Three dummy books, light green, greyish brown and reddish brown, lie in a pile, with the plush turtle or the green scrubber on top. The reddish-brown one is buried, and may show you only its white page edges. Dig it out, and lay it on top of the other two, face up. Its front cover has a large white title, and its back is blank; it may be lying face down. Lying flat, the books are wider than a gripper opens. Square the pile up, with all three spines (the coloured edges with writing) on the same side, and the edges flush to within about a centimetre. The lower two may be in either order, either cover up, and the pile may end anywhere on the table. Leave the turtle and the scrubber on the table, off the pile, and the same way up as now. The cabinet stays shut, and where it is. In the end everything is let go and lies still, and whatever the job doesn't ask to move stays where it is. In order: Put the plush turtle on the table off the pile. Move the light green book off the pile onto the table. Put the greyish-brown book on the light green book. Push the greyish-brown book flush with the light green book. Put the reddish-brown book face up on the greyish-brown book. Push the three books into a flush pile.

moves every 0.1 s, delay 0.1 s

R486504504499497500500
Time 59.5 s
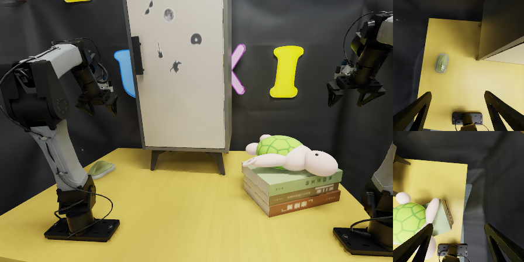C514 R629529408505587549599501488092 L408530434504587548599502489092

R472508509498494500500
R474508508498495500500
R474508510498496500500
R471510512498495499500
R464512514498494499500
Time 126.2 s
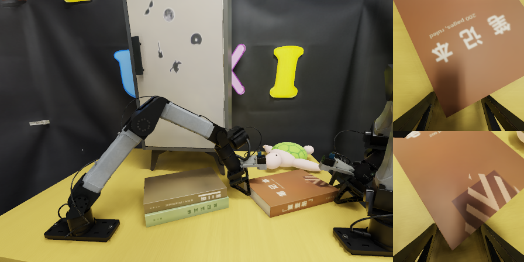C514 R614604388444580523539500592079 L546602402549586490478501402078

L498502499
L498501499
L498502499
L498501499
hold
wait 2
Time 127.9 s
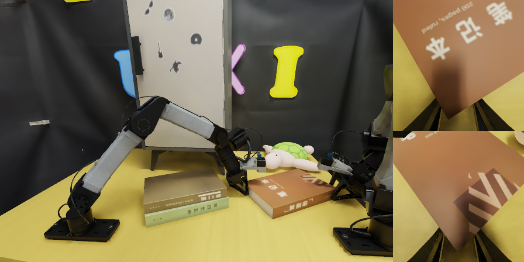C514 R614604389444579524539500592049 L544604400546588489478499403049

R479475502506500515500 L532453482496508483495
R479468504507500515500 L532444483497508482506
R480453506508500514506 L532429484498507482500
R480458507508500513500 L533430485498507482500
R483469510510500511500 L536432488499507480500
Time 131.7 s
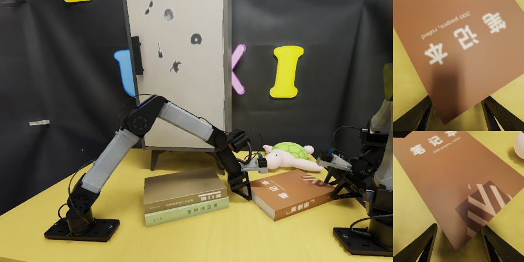C514 R611601389440577521533501594078 L545604396550586490482499402077

R503508499499498497500 L495493505503496500500
R503506499499498497500 L496492507503497500500
R503505499499498497500 L496492507503497500500
R503505499499498497500 L496492506503498500500
R504505500499498497500 L497493506502498500500
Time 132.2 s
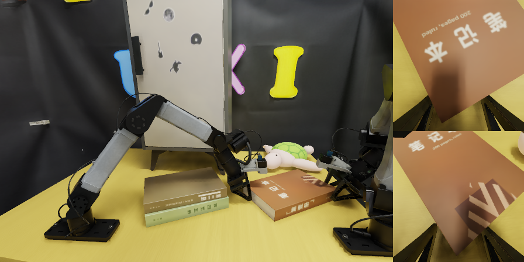C514 R611602388440577520532501595078 L545603396551586492484500401077

R503504500 L498496504
R502503500 L498500503
R502501501 L498502502
L498502501
L498502500
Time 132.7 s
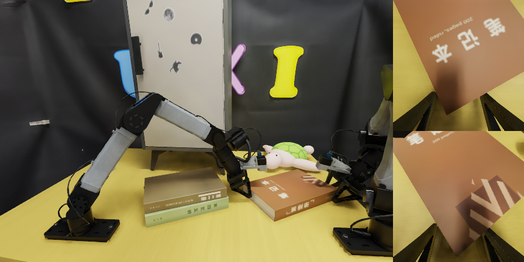C514 R612603388441579518531501595078 L545601397551586494485501401077

L498502500
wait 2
R501499502
hold
R501499502
R501499502
R498498502501500501493 L503499498500501499493
R496498503501500501493 L505498497500501499493
R493497504502500502486 L508496495500501498486
R490496504501501504486 L511494495499501497486
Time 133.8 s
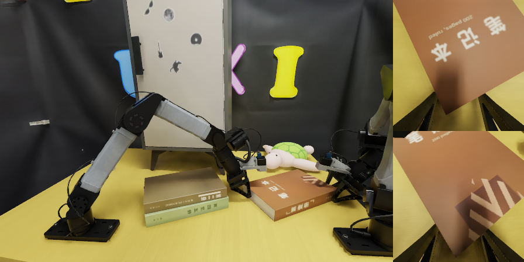C514 R612603389442579518530500595066 L544602397551586493485501401066

R488494501501502506486 L514490493499502495486
R485493499501501509486 L519486492499503493486
R481491498502501511488 L522481490499505490487
R478488496502501515492 L527475488498506487492
R475485496503501516494 L530469487498506486494
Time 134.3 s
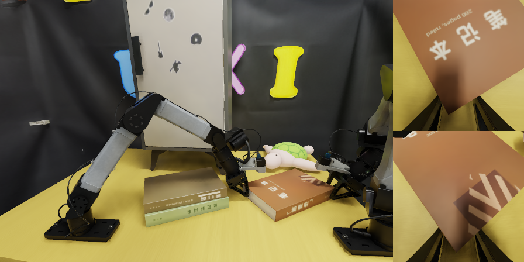C514 R613604390444580519531499595049 L543602397548587493485500401049

R473483497503501518495 L531464486498507484495
R472475498504501518500 L532455487498506484500
R472468499505501518500 L532446487498506483506
R473454501506501518500 L532432488499506483500
R475460503507501517507 L534432490500506482500
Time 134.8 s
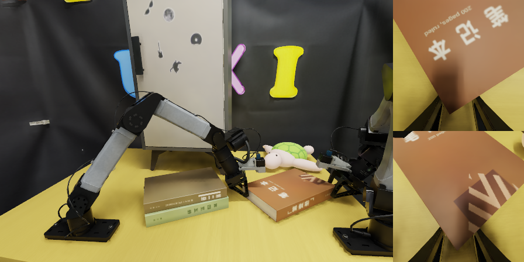C514 R612597388441579518531502595047 L541601395546588489484496401046

R478471506508501515500 L538435493501505480500
R478466505506502514500 L537426492501505480500
R478468503505502514500 L537429491501505480500
R479473504506502514500 L538432492501505479500
R479465504506502514500 L536426492501505480500
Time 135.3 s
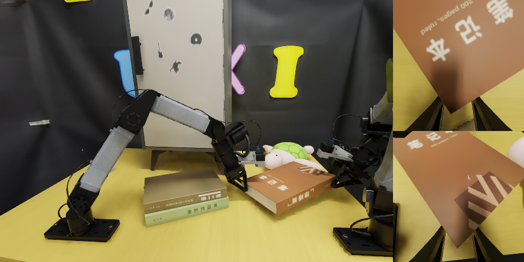C514 R612592389441578519531500595046 L541595395546588490484497401046

R478468502504502514500 L535429490500505481500
R480473504506502513500 L537433492501505479500
R479465504506502514500 L535427491501505480500
R478468502504502514500 L534431490500505481500
R480472504506502513500 L536434492501505480500
